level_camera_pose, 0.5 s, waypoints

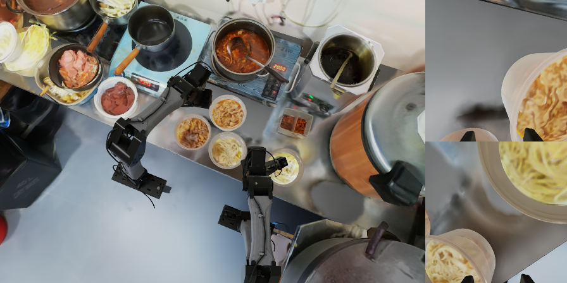R 145 1139 138, 11 93 34, 35 29 -89, 38. L -34 1155 392, 32 94 11, 93 -29 -23, 39. Camera 1267, 0 98 20, 100 0 0
R536785285511593534535529411038 L491789348532594511593471477039

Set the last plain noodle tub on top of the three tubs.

R570782272509594531538526411038 L466776347531594511593472476039
